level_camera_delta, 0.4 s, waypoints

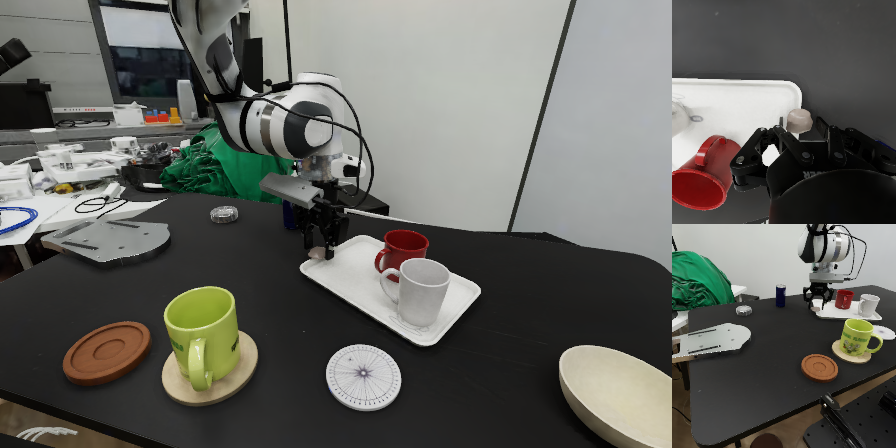R -27 359 615, 0 100 -1, -73 1 68, 62. Camera 392, 1 43 90, 100 -3 0

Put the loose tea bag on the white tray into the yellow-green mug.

R500499499500500500510
